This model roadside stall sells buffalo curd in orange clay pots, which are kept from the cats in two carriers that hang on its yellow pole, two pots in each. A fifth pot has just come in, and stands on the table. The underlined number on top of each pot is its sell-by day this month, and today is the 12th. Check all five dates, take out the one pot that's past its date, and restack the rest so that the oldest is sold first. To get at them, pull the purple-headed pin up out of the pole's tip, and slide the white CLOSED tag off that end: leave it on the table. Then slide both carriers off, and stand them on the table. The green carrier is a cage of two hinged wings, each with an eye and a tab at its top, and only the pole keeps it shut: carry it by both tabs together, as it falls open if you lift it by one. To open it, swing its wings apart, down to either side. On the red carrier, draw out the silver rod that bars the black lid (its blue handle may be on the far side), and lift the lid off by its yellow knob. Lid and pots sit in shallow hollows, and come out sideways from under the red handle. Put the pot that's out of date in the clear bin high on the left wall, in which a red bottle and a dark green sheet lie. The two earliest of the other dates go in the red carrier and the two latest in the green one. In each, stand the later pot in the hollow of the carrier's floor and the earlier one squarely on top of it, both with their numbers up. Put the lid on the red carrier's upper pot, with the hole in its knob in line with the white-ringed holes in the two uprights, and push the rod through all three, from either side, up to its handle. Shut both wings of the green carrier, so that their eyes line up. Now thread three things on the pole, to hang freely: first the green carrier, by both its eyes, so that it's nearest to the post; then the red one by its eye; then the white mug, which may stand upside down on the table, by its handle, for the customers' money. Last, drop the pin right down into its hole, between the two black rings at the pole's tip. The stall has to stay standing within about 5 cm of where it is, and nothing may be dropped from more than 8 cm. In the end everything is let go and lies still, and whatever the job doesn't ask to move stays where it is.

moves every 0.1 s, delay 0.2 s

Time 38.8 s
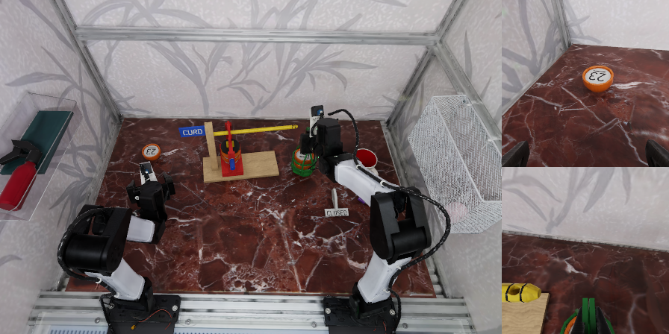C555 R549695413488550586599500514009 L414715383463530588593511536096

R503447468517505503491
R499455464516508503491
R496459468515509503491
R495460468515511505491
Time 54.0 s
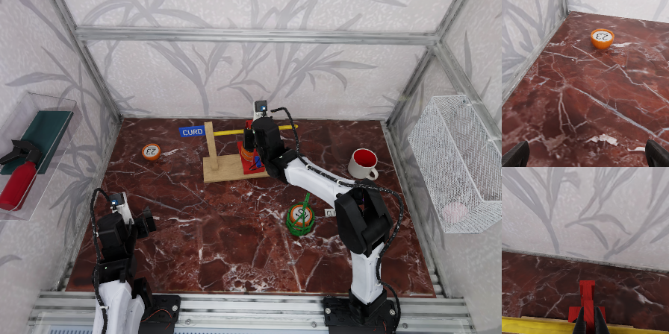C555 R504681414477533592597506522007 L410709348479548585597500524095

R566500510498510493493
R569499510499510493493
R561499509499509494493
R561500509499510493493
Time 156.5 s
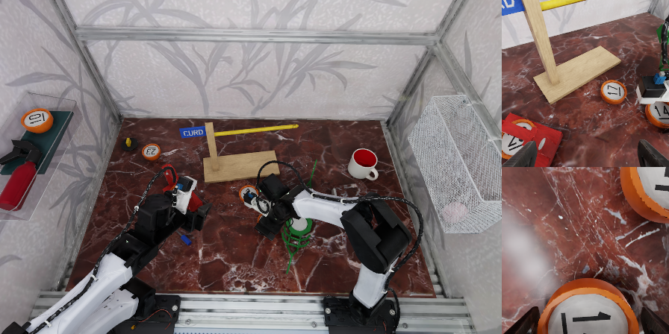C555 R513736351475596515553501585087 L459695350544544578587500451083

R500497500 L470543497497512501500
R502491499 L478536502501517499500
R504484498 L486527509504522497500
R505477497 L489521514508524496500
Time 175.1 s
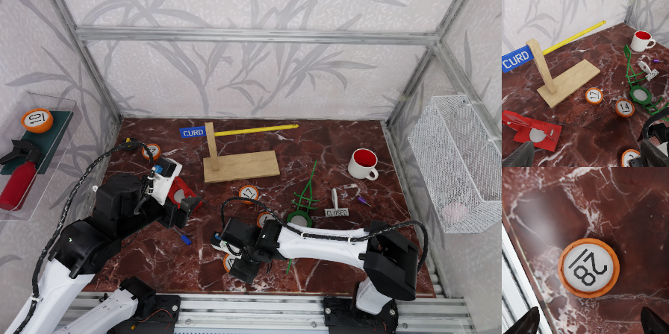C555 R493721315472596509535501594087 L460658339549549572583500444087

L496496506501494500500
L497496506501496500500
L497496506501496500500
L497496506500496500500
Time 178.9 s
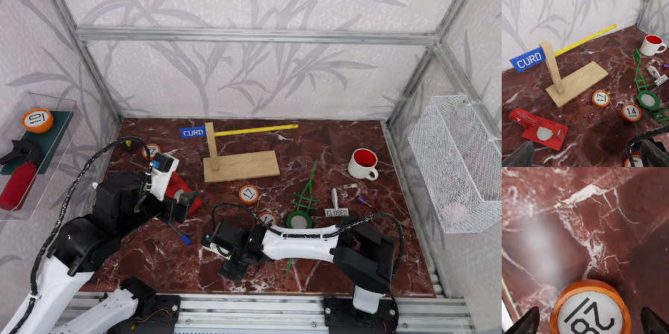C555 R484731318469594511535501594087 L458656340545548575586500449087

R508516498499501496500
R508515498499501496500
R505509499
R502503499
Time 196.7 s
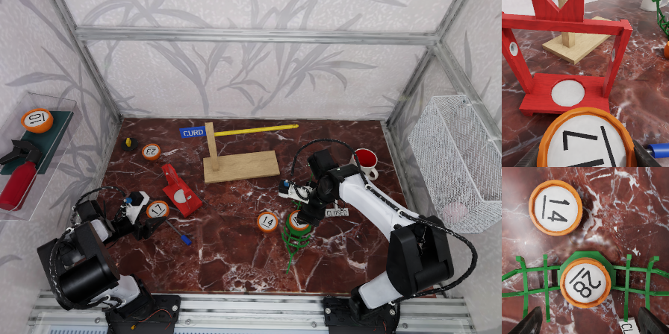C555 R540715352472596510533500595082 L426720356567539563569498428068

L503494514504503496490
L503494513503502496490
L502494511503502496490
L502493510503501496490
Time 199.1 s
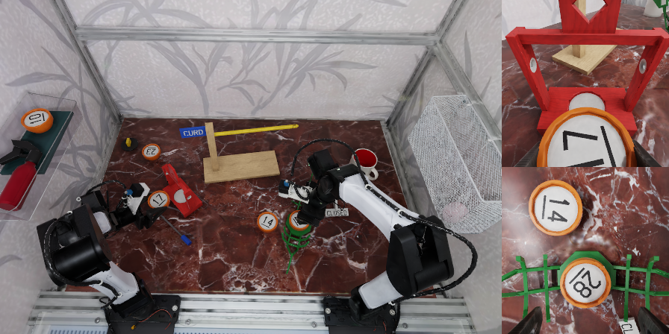C555 R540715352472596510533500595082 L426720364570534563567500426068

hold
hold
L506501506
L513503511
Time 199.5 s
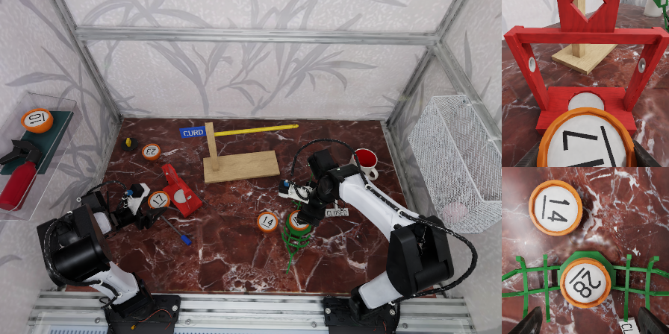C555 R540715352472596510533500595082 L426720364570534563567500426068

L520505519
L520507526
L517508530500496501490
L512509530500495502490
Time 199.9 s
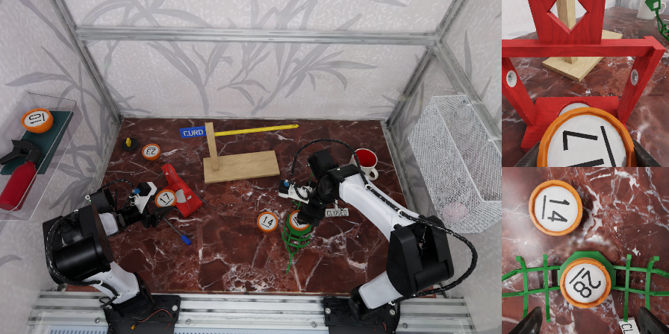C555 R540715352472596510533500595082 L434720366573532560563500423068

L505507524500494502490
L501507521501494503490
L499508519501494503490
L497509516501495503490
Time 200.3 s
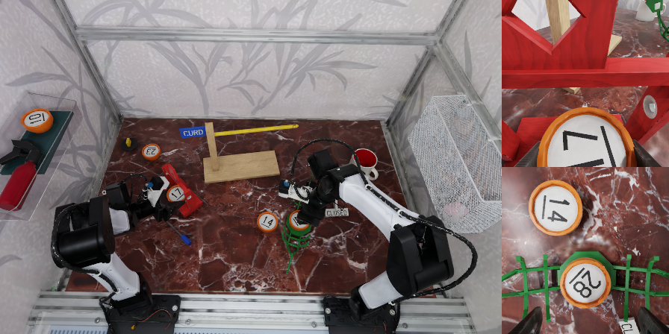C555 R540715352472596510533500595082 L440722372574532560563499423068

L497510514500495503490
L496510514501495503490
L497510513501496503490
L496512512501496503490
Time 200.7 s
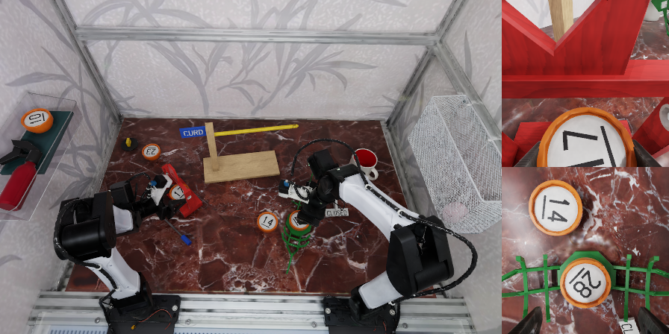C555 R540715352472596510533500595082 L442724374573533560564498423068

L494511511502496503490
L494512510502496503490
L494510509502496503490
L494508508501496503490
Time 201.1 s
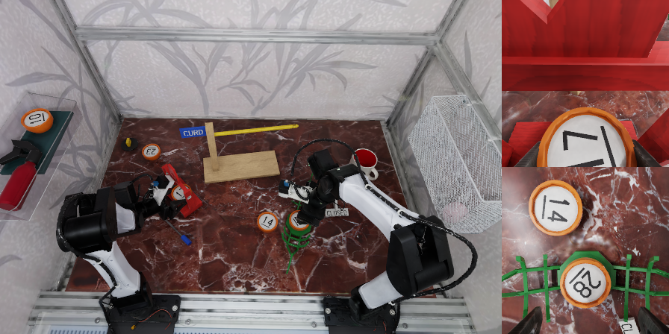C555 R540715352472596510533500595082 L442727374573533560564498424068

L495506507501496503490
L495506506501497503490
L495506506500497503490
L495507505500497503490
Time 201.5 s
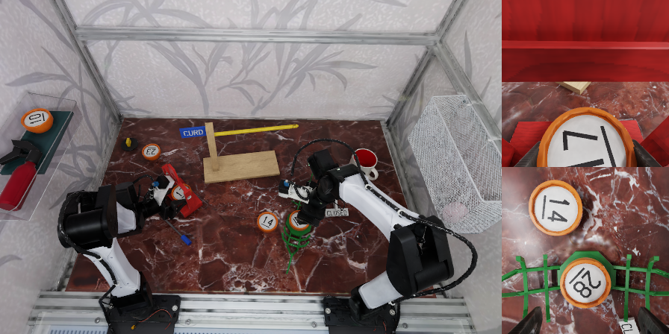C555 R540715352472596510533500595082 L442727375572532561565499424068

L495506505500497502490
L496505504500497502490
L496505503499498502490
L498502501
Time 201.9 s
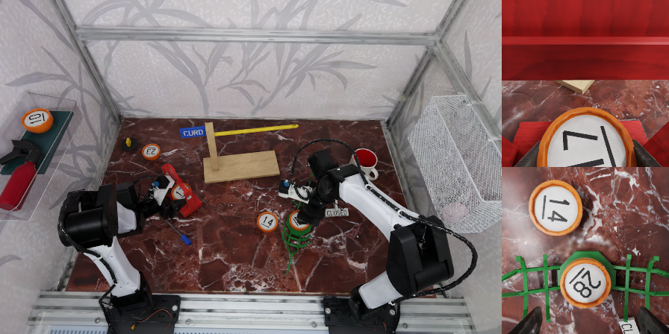C555 R540715352472596510533500595082 L441728376571533563566500425068

hold
hold
hold
hold
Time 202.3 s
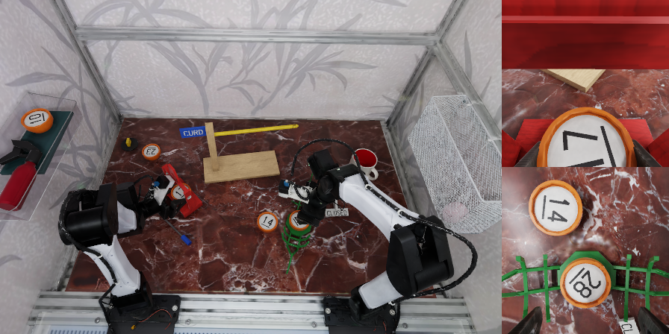C555 R540715352472596510533500595082 L441728376570533563566500425068

hold
hold
hold
L500501500499499500516
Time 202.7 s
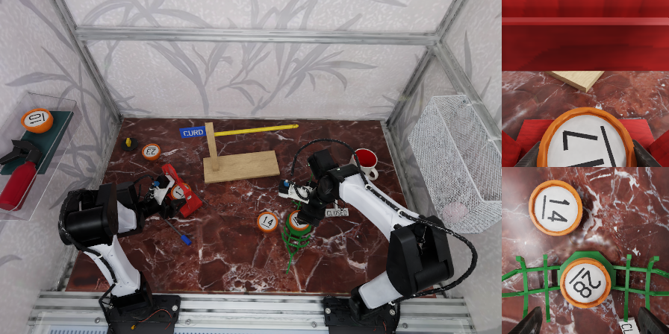C555 R540715352472596510533500595082 L441728377571533563566501425068

L500501499499499500516
L500500499500500499511
L502497499
L503496499
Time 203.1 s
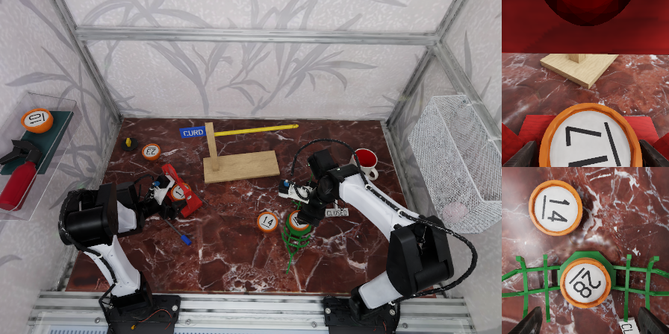C555 R540715352472596510533500595082 L440729377569535563568500427082

L503497499
L495495492
L488494485
L478492476
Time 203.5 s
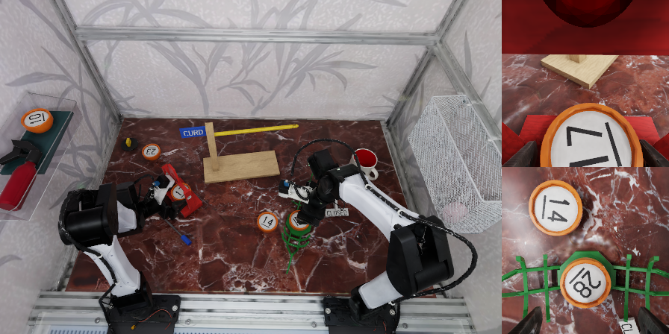C555 R540715352472596510533500595082 L440729377569535563567500426082

L472490471
L476491470
L477490476497500500505
L475487484494496499505
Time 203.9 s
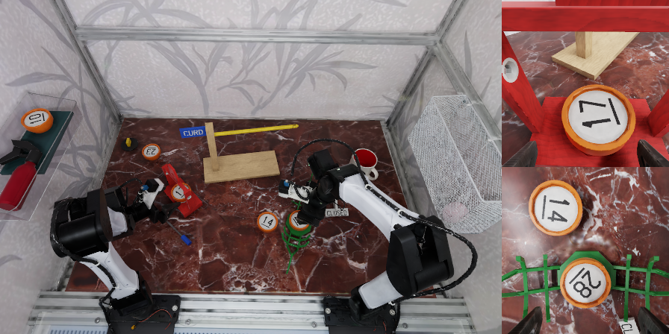C555 R540715352472596510533500595082 L430726371567534566570503428082

L478486491495496500500
L474481504493491500500
L472481512490486500500
L468481522489482500500
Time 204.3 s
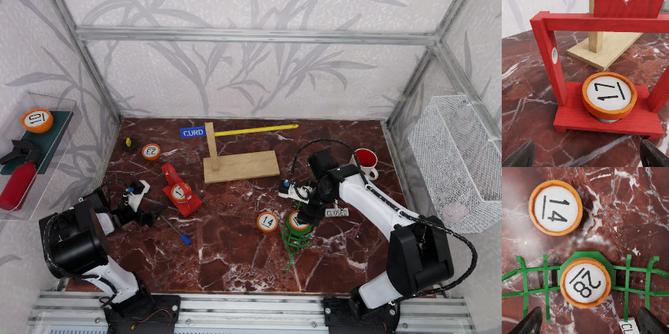C555 R540715352472596510533500595082 L422722369563537569574501432086

L465482529489479501500
L470489526489481500500
L477494531489482500500
L482498536490483499500
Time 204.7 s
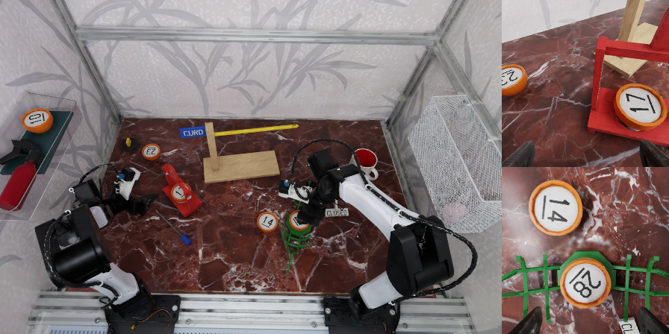C555 R540715352472596510533500595082 L413715377550543575584500445086

L484501543490483500500
L485504532492486499500
L483503533494485500500
L482501537494484501500
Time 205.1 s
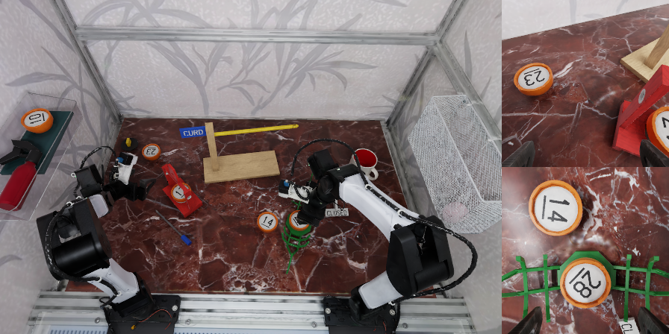C555 R540715352472596510533500595082 L410715388540549577590496456086

L482499547494484502500
L486498536496487502500
L485501534495484502500
L486506532492482501500
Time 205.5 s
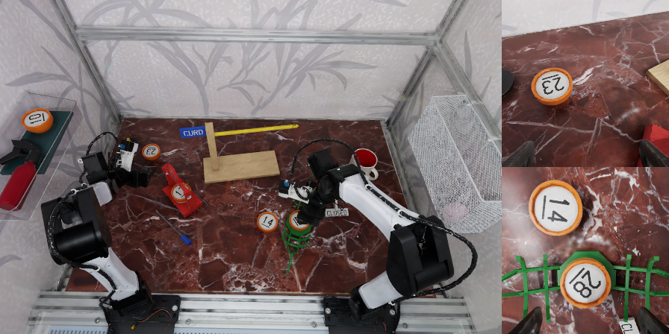C555 R540715352472596510533500595082 L407714399531553579594496466086

L487507534492482501500
L489508531491480502500
L489510524491478502500
L490511517491480502500
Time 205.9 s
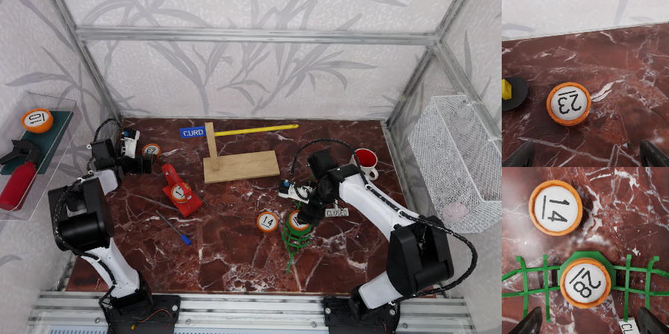C555 R540715352472596510533500595082 L406715409519558579598496479086

L491511515492481502500
L490510513492482502500
L490509513493483502500
L492508511494484501500
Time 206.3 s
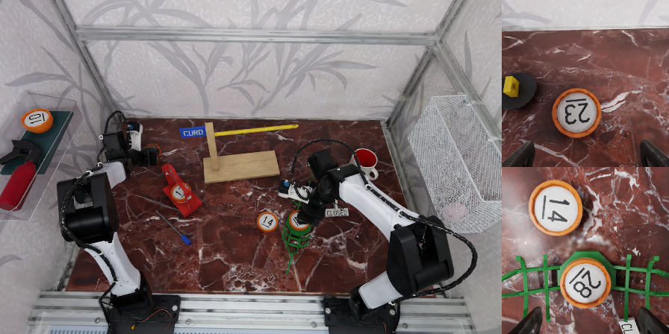C555 R540715352472595510533500595082 L406717414506564577600497495086

L492507507495488501500
L492507506496489501500
L493506507496489501500
L495506510496489502500
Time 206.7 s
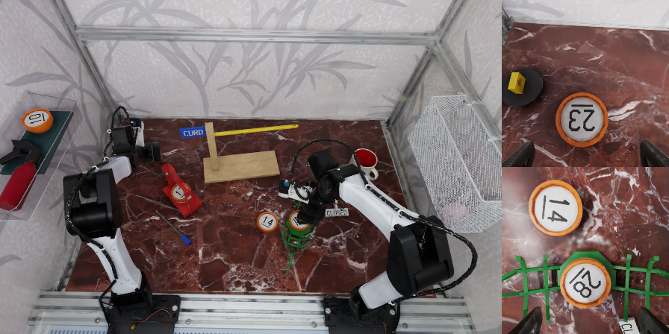C555 R540715352472596510533500595082 L405718417497567574600498505086

L496506510496490502500
L496505506497492501500
L494504503497493501500
L494503501498495501500
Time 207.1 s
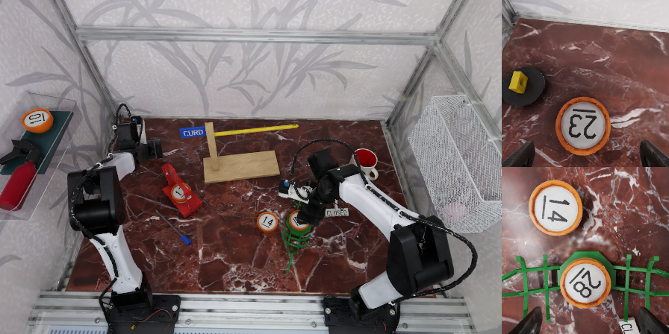C555 R540715352472596510533500595082 L406719419492569572599499511086

L495502502499496501500
L496502503499497501500
L496503503499497501500
L497502503
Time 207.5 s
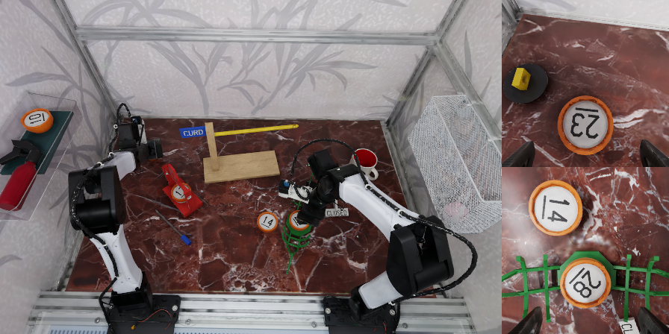C555 R540715352472595510533500595082 L405719419490570571599499514086

L498501501
hold
hold
hold
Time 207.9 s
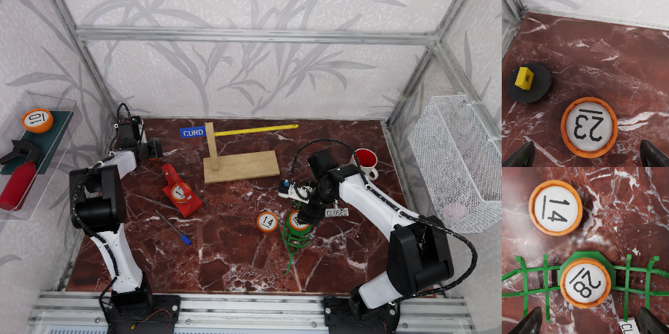C555 R540715352472595510533500595082 L404720419488570570599500516086

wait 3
L501508504
L503516507
L502522512
L500521514
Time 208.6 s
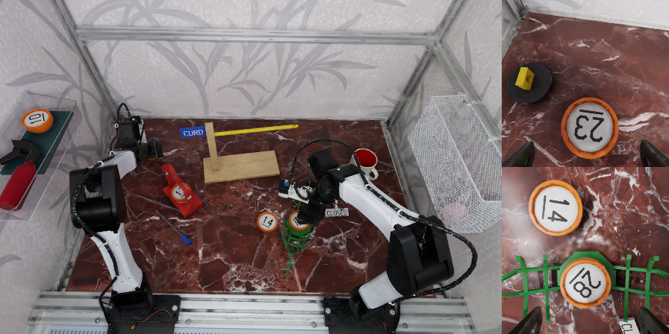C555 R540715352472595510533500595082 L404722420488571570599500516086

L497512515
L496506513504499501500
L497502511505499501500
L497503508504500500500
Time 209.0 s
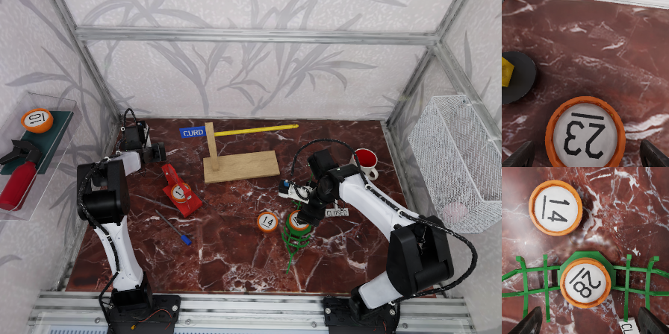C555 R540715352472595510533500595082 L405730422489573568599500516086

L498502506503500500500
L498503505
L498504505
L498505505503500500500
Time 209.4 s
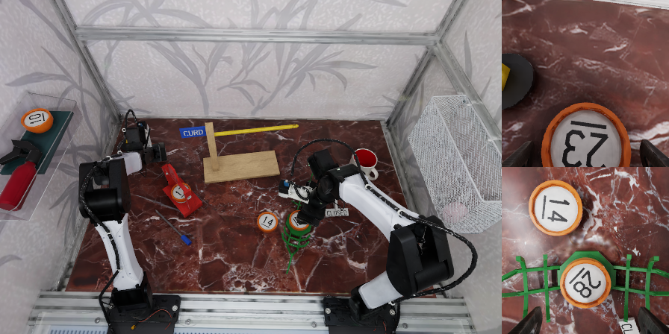C555 R540715352472595510533500595082 L405732423488572569599501516086

L498506505
L498504504
L498501503
L499499503
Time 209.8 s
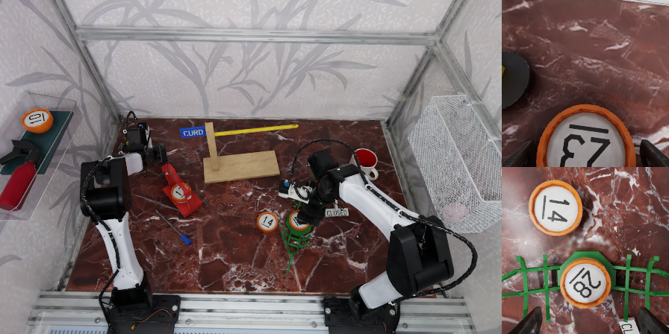C555 R540715352472595510533500595082 L404734424488572569599501516086

L499499502
L499499502
L499499502
hold
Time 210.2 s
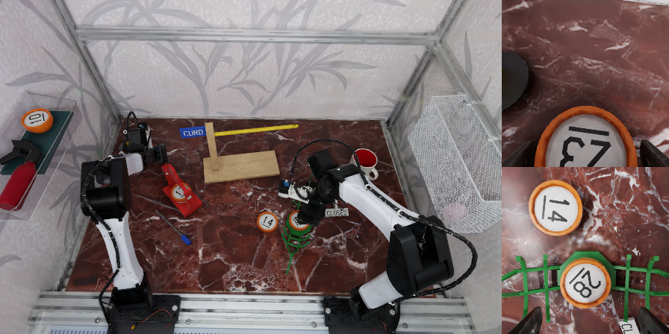C555 R540715352472595510533500595082 L404734424488571570599500516086

hold
L499502499
L500503498
L500503498
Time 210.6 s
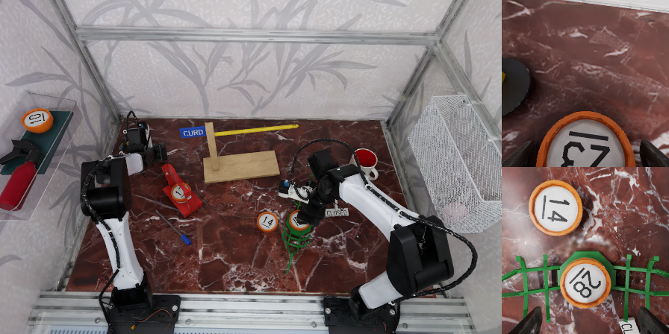C555 R540715352472595510533500595082 L404733425488569571599500516086

L501503497
L501503497
L501503498
hold
hold
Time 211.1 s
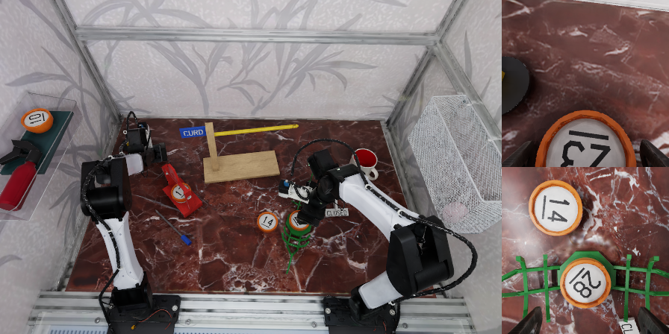C555 R540715352472595510533500595082 L404734425488570571599500516086

hold
L500500500500500500471
L500500499500500500471
L500500499500500500485
L500500500500500500491
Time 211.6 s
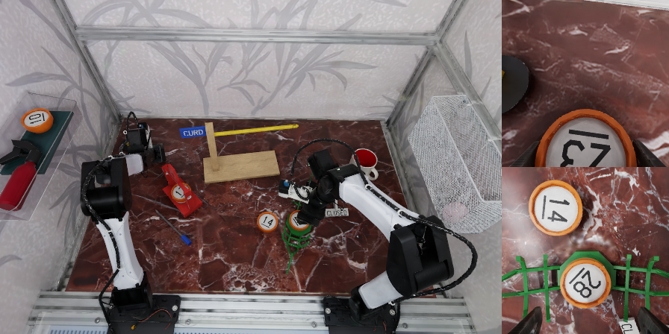C555 R540715352472595510533500595082 L404734425488570571599500516068

L500500500500500500491
L500500499500500500491
L500490499
L500479499
L503460494
L505441489
L509421484
L506427492505500501490
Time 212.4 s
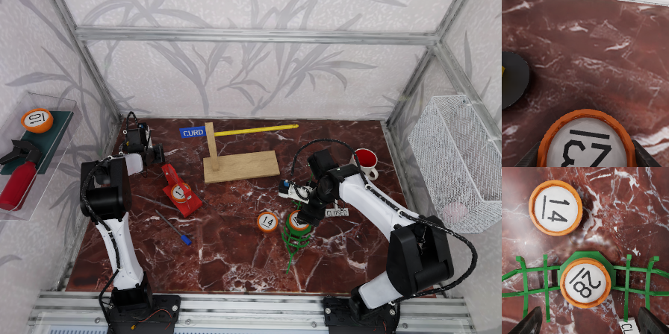C555 R540715352472595510533500595082 L405732422489573567599500516068

L509423490506500501490
L510425485504499501490
L513420478
L509429486504499501490
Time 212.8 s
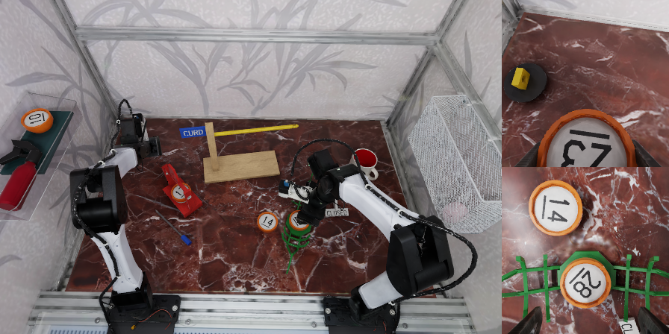C555 R540715352472595510533500595082 L407716417489573568599500516068

L508424486506499502490
L507424481504498502490
L516424472502498502490
L513434479504499502490
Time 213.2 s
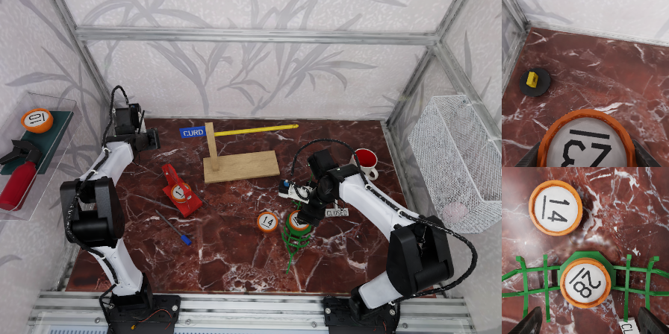C555 R540715352472595510533500595082 L411699412490572568599499516068

L518433475505499501490
L522450474503498501490
L529460471502497501490
L535464471503498501490
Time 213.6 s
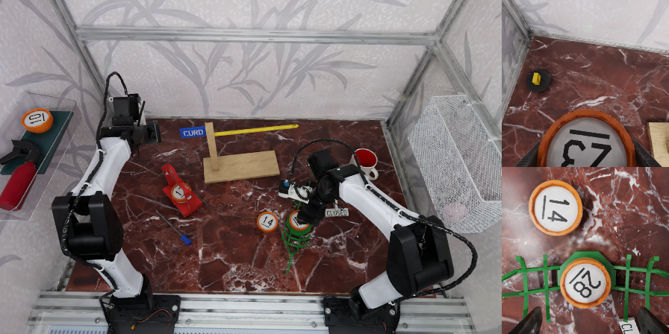C555 R540715352472595510533500595082 L417685406490572568599499515068

L523469478504497501490
L519475478504496501490
L521481477504495502490
L527484473503495502490
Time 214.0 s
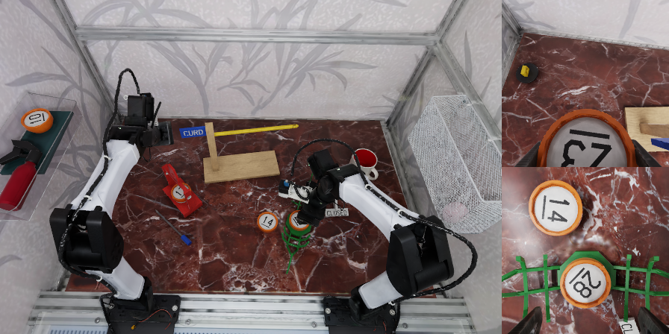C555 R540715352472595510533500595082 L429679400492572569599499513068

L523481479504497501490
L521479479505496501490
L520479478505494501490
L525480474505494501490
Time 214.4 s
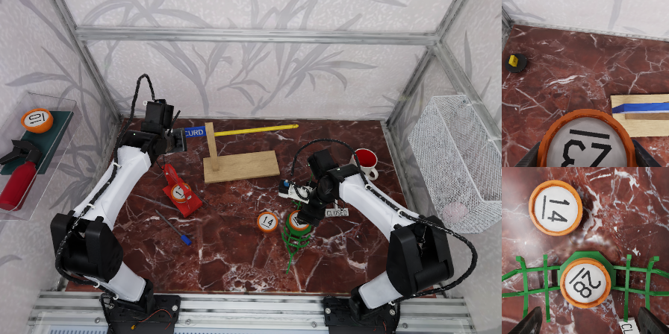C555 R540715352472595510533500595082 L439680394492573568599499512068

L520481479505496501490
L517481479505495501490
L517481479505494501490
L524481475505494501490
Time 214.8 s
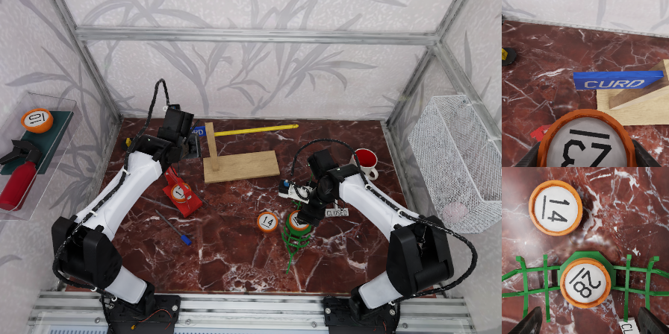C555 R540715352472595510533500595082 L450679388492573568599500512068

L518481479505495500490
L516479480505494500490
L516477481505493500490
L523476478506494501490
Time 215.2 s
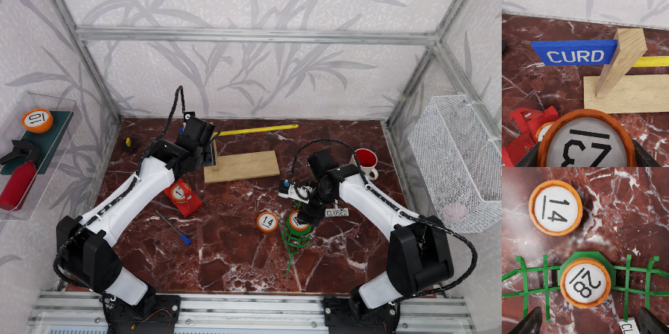C555 R540715352472595510533500595082 L460680381492573567599500512068

L519477484506495500490
L515491487505494501490
L513503488504493502490
L518509487504494502490
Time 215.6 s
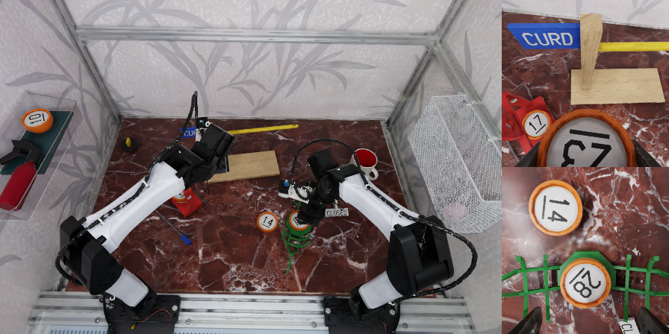C555 R539715352472595510533500595082 L470677375493572569599498512068

L514521490503495502490
L504529497503494502490
L497533503504494501490
L497518506506495501490
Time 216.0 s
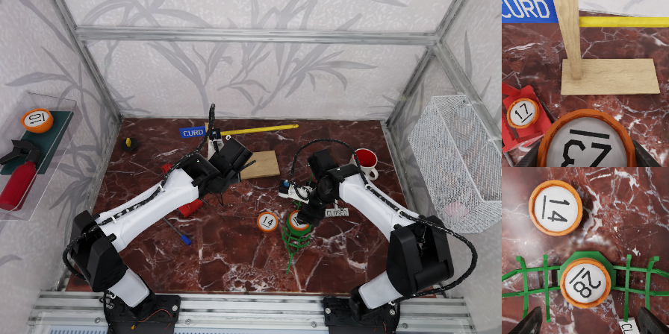C555 R539715352472595510533500595082 L477687370491573567599500514068

L499516508507496499490
L501517511508497499490
L500526510507497500490
L499518509506497500490
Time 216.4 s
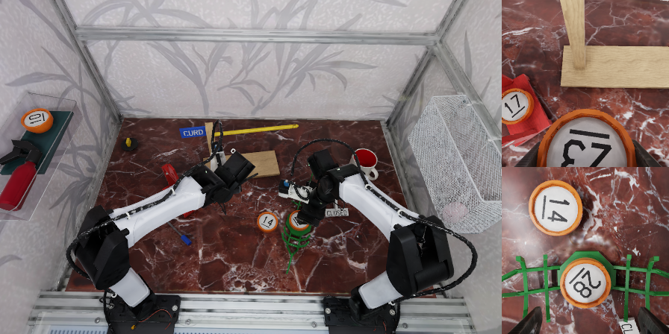C555 R539715352472595510533500595082 L477698370489574567599500516068

L500518510507497500490
L502518510508498499490
L502527510507498499490
L500519509506498500490
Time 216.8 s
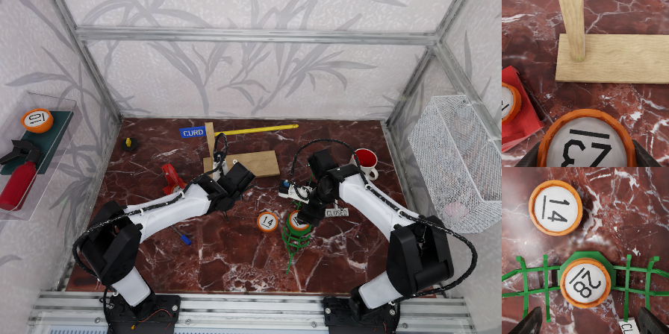C555 R539715352472595510533500595082 L477709371488573567599501516068

L501519510507498500490
L503515511508498499490
L502518511507498499490
L501517509506497500490
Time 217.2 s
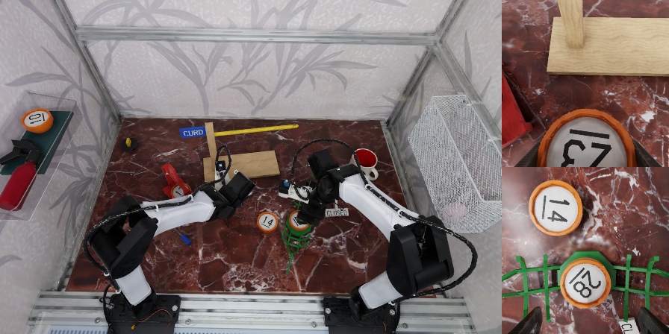C555 R539715352472595510533500595082 L478721371489573567599500516068

L501506509506498500490
L501501509507498500490
L500500508506498500490
L498503507505498501490
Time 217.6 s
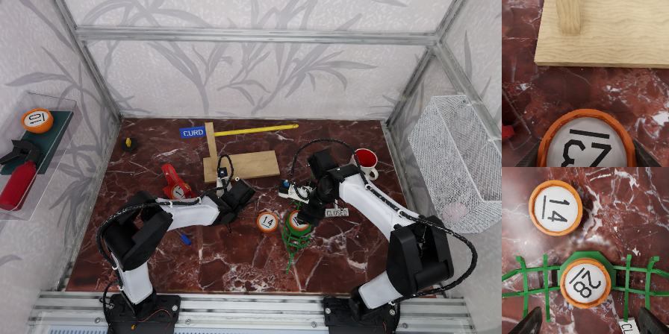C555 R539715352472595510533500595082 L478729372489573567599500517068

L497503506505498502490
L497502505505498502490
L497500506505498502490
L497500506505498502490
